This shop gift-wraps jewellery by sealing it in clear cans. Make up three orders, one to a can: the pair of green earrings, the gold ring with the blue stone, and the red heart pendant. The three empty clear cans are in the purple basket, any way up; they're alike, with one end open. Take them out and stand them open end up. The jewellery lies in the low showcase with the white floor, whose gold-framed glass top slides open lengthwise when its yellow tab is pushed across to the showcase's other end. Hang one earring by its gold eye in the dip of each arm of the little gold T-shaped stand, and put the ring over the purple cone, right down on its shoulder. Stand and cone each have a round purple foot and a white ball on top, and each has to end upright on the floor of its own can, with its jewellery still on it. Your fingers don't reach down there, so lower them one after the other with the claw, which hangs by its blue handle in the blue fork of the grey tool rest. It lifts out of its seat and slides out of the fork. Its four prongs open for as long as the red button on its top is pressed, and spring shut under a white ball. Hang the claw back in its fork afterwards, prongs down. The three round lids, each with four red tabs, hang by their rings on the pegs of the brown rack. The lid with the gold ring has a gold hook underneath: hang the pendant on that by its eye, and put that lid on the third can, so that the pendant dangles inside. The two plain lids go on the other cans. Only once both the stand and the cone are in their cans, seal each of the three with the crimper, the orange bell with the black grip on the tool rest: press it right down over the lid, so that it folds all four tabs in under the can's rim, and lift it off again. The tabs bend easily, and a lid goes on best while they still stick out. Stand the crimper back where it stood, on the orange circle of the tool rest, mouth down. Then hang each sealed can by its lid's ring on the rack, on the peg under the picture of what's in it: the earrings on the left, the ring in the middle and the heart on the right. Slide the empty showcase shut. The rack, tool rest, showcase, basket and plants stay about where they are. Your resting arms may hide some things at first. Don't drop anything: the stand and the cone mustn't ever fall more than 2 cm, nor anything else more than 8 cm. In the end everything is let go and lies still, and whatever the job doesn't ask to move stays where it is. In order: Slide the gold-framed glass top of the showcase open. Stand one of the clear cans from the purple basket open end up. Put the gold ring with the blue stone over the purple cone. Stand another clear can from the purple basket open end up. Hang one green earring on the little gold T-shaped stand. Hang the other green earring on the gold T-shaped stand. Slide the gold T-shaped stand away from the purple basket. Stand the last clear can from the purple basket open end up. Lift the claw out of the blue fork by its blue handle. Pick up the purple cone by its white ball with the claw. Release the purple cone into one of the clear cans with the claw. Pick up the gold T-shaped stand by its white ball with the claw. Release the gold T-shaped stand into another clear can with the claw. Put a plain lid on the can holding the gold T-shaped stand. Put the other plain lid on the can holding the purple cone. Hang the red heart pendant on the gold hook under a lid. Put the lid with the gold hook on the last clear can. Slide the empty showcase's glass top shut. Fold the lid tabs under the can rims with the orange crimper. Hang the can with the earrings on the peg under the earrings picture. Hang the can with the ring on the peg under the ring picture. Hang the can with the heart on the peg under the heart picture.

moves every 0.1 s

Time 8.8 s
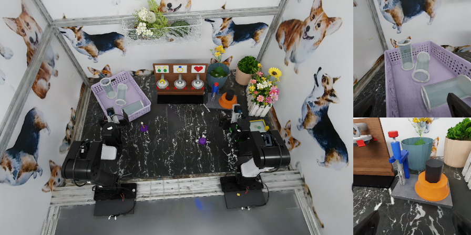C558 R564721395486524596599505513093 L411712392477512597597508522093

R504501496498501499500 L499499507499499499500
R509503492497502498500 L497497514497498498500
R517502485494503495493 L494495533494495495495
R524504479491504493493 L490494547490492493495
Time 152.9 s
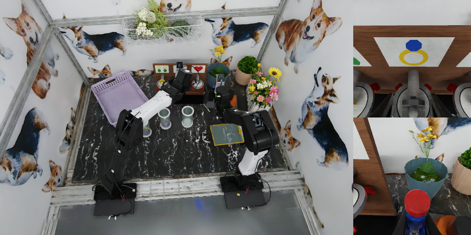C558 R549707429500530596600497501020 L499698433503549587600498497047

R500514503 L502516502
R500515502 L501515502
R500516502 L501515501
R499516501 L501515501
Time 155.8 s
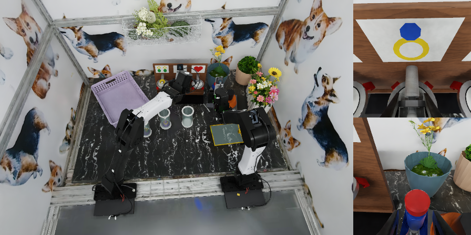C558 R549712430499531595600497502044 L499703434504550586600499496030

L500495500
L500494500
L500494500
R500499497 L501494497
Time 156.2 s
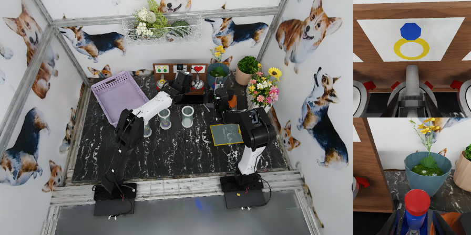C558 R549713430499531595600497502044 L499703434504551586600499496030

R499497493 L501494495
R499493484 L501495491
R498486476 L500495488
R494476468500500501500 L498495483
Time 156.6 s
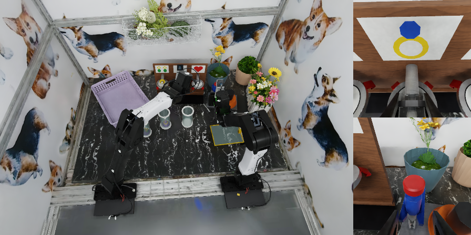C558 R550712425499532595600497502044 L499703433504550586600499495030

R490472464498501501500 L496495478
R481465470493503502500 L496489466499501500490
R477463477488504501500 L495486454498503501490
R472465491485506500500 L493473443498507501490
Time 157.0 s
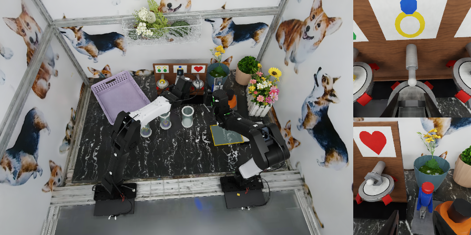C558 R541698417496534594600500504044 L498704423505554584600502493030

R469465500483507499500 L492453440500510498490
R466482507483507497500 L487437437502514495490
R465501512482508495500 L483433436503516494490
R473522511482507494500 L475446435502518496490
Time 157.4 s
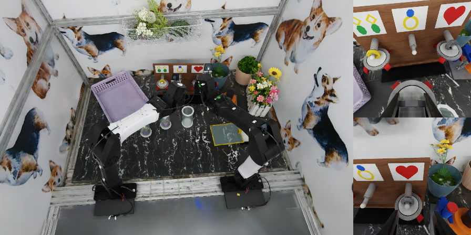C558 R527686422498542591600502501044 L493689403516554583598499481030

R481527507485507494500 L470461436501518498490
R495518501491506495500 L463480439499518500490
R501506499495505496500 L458490442499517500490
R503500498498503497500 L453501448500515500490
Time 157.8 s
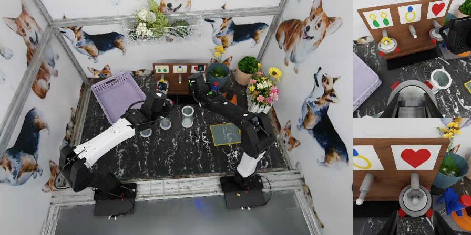C558 R523692423502551586600498498044 L480683383529555579594498467030

R502497500499503498500 L448508455501512499490
R501497500 L445519463502509499490
R501496500 L446526468503507498490
R500497500 L448532477504504498490
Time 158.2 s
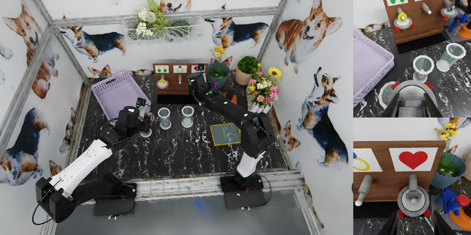C558 R524691423504551586600498496044 L458692370530556577594498465030

L453532484506502497490
R500503500 L468521493507502497490
R500502500 L482511499508503497490
L499496503509505497490
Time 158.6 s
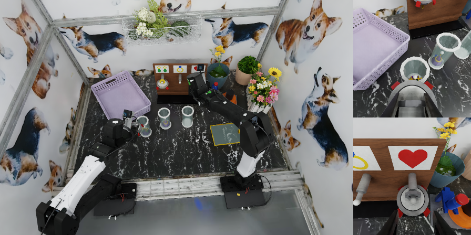C558 R524692423506552585600496496044 L443704366526557578595499469030

L506489504509506496490
R499498501 L508485504508505496490
L507486504508504497490
L506487503507503497490
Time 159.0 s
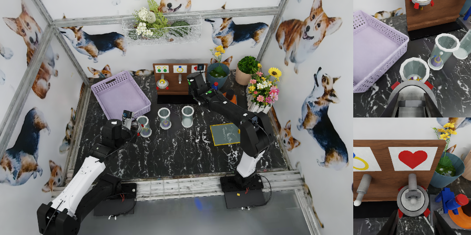C558 R524691423506552586600496496044 L444704366528555578595498467030

L506488503507503497490
L505490503505503498490
L504493502503502498490
L502497501
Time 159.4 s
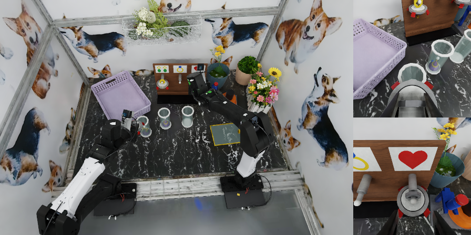C558 R524691423506552586600496496044 L445701367531551580594498465030

hold
hold
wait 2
R501500504 L500499504
R502501507 L502496507
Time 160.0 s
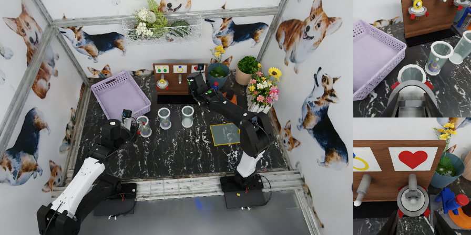C558 R524691423506552586600496496044 L445701367531550580594498465030

R502502515 L506494517501500500490
R501503521 L510489525
R502506523 L512489530504500499490
R503508522 L512488532506500498490
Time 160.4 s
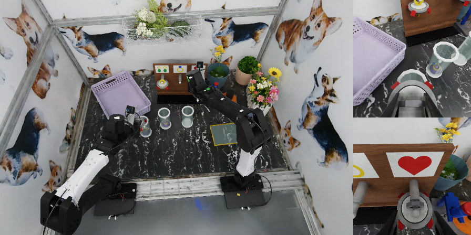C558 R523694428506552585600497495044 L447704373531554578594498465030

R502511518 L510493525509500497490
R500511515 L508493520512500496490
R500510512502497501500 L505495514512500496490
R500509510502498501500 L504501509509500497490
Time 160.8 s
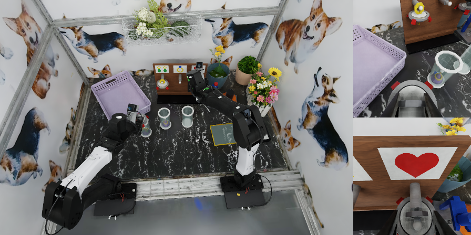C558 R523697432506552585600497495044 L449705378532547583594498465030

R501508507 L503499506506500498490
R502510504 L503495505505500498490
R502511502 L502494504503500499490
R503510500 L502498502
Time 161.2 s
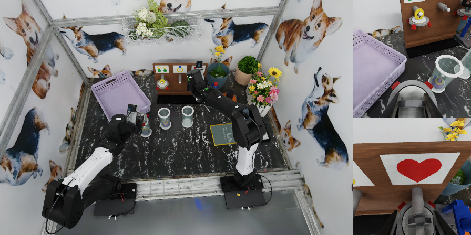C558 R523697434505550587600499495044 L449704380532542585594498465030

R504511500498498498500
R504511500498498498500
R504511499498498498500
R503509499
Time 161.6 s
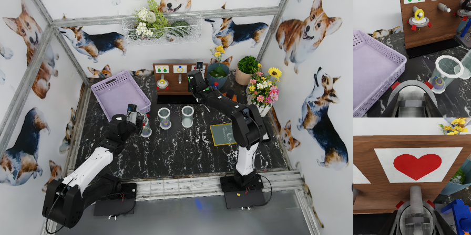C558 R523699434505551586600498496044 L449704380532542585594499465030

R501505500
hold
hold
hold
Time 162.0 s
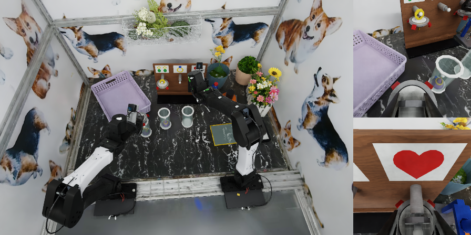C558 R524700434504551586600497497044 L449704380532542585594499465030

hold
hold
R501501500500501500474
R500500500500501500474
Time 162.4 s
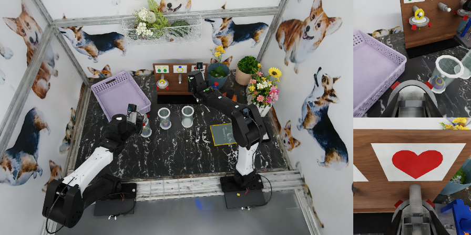C558 R524700434505551586600497497031 L449704380532542585594499465030

R500500500500500500485
R498500499500500500489
R498500499500500500489
R499500499500500500489
L500502500
R501499500 L500503501
R501497499 L500507501498500501490
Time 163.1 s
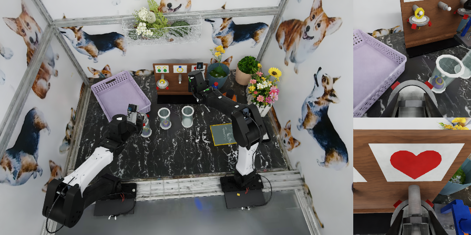C558 R524700434505551586600497496030 L449705380532543584594499465030

R501496499 L500509501497500501490
R501495499 L500510501496500501490
R501495498 L500510501496500501490
R500495495 L500511501496500501490
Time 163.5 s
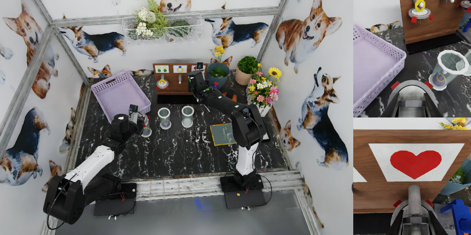C558 R524700434505551586600497496030 L449708380532546583594499465030

R499495492 L500511501496500501490
R499495488 L500509501497500501490
R499495484 L500507501
R498496475 L500504500
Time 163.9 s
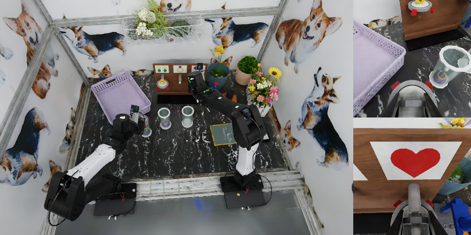C558 R524699433505550587600497496030 L449711381531549581594499465030

R497496469 L500502500
R483495460497499501490 L499502500
R469494452495499501490 L499502500
R451482450495499502490 L499502500
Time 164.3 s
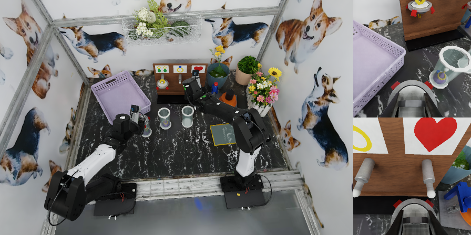C558 R516703421502555584600495500030 L449711381531549582594499465030

R446466450498501503490 L500503499
R448450450501504503490 L500502499
R451446450503505503490 L500502499
R459464444502506500490 L499502499
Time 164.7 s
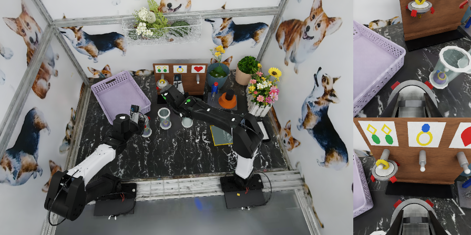C558 R493690404494555584600500506030 L449711381531549582594499465030

R463484441501506497490 L499502499
R470510441501506496490 L500502499
R475523444503505496490 L500502499
R487523460505506498490 L500502499
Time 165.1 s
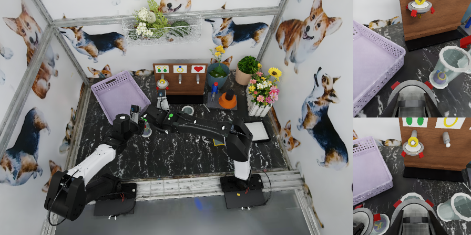C558 R478694382493556583600498510030 L449711381531549582594499465030

R497519474506506499490 L499502499
R505507491506507499490 L500502499
R508496501506507501490 L500502499
R507488504506506501490 L500502499
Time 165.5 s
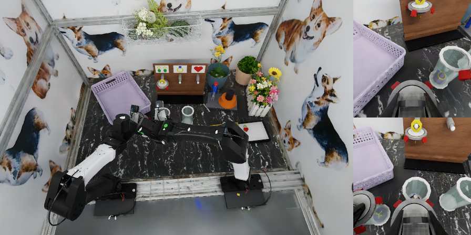C558 R476701377496555583600496508030 L449711381531549582594499465030

R507487504506505501490 L499502500
R506488504505504501490 L499502499
R506488504505504501490 L500502499
R505490503504503500490 L500502499
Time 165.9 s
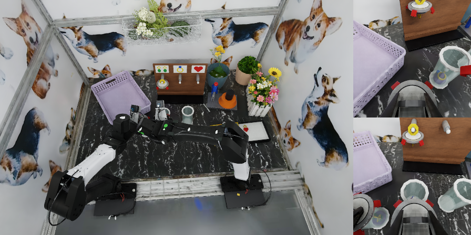C558 R477700378498553585600496505030 L449711381531549582594499465030

R504491502503502500490
R502493501 L499502500
R501494500 L500502499
R500495500
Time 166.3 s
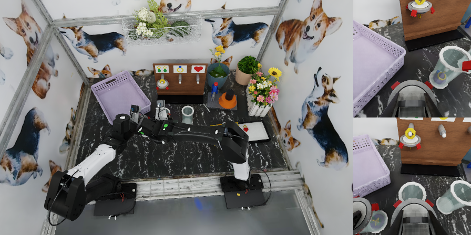C558 R478699378499551586600496503030 L449711381531549582594499465030

R500496500 L500502499
R500496500
R500497499
R500498499 L500502499
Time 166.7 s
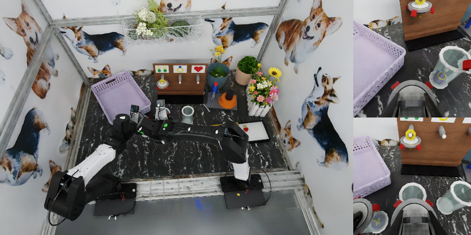C558 R478698378499551586600496503030 L449711381531549582594499465030

hold
hold
L499502500499500501518
L499502500499500501518
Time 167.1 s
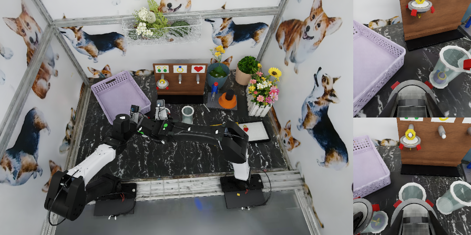C558 R478698378499551586600496503030 L449711381531549581594498465040

L500501500499501500514
L501497501
L501497500
L501497500
R501497505 L500495497
R501495511 L499493494
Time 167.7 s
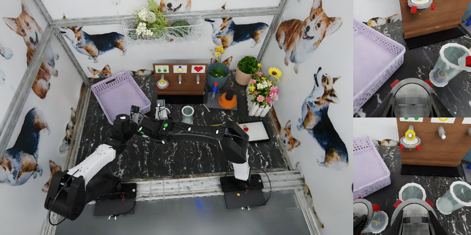C558 R478697379499551586600496503030 L449712380531550581594498465047

R500495520 L495485486
R498494529 L491478480
R496501532499499502490 L491474480
R492508531499498502490 L492476484
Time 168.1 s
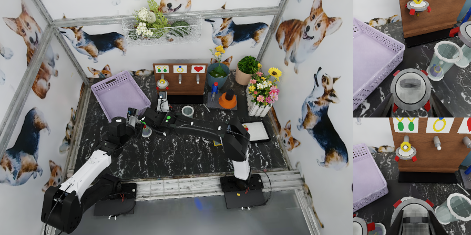C558 R480693387501550587600498500030 L448708374532550580593497464047

R490520523499497502490 L495484492
R489527518500496503490 L497487498
R489530511500496503490 L499488501
R491531507500496502490 L500486503504499500500
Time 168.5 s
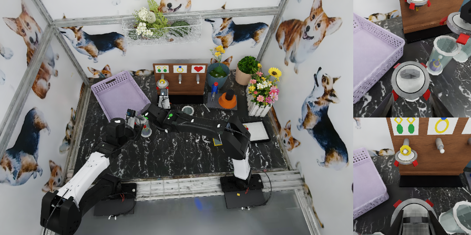C558 R480696392498548587600501501030 L447708371532554578593497464047

R491523505499497501490 L500483505505499499500
R491517504499497501490 L500482505505499499500
R492515504 L500484505505499499500
R493516503 L500489503504500500500
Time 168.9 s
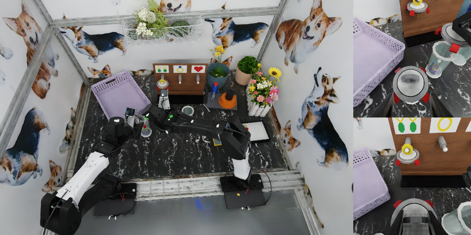C558 R480697392497548588600503502030 L447705372532551580593497464047

R494517503 L500496502
R494517502 L500498502
R495517502 L500498502
R497516501498499498490 L500498501
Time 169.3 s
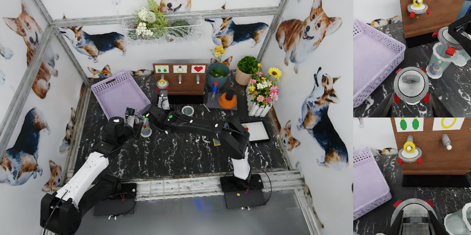C558 R478698393495548588600504503030 L447704372532551580593498464047

R498510500 L500498501
R500503500
hold
hold
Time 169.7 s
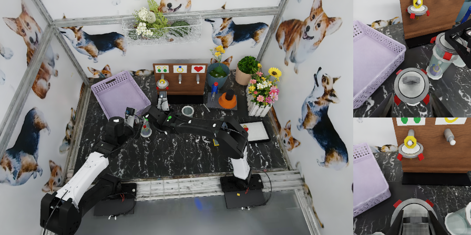C558 R478701393495549587600502504030 L447704372532550581593499464047

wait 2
R501501500
R500503500
R500506500499500498490
R499508501
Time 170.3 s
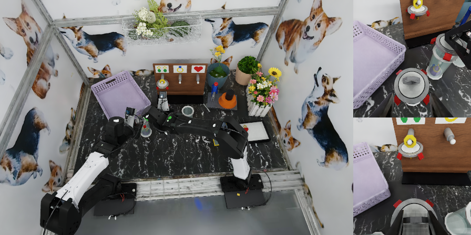C558 R478702393496549587600502504030 L447704372532550581593499464047

R499512501499500497490
R498514501498500497490
R499515501498500496490
R499514501498500497490
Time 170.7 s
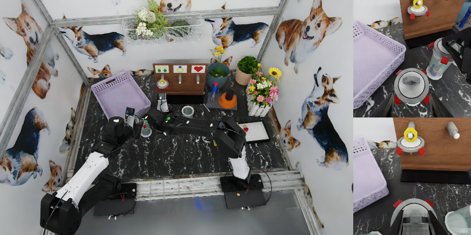C558 R478706393497551586600499504030 L447704372532550581593499464047

R499511501499500497490
R499509501
R499507500
R499505500
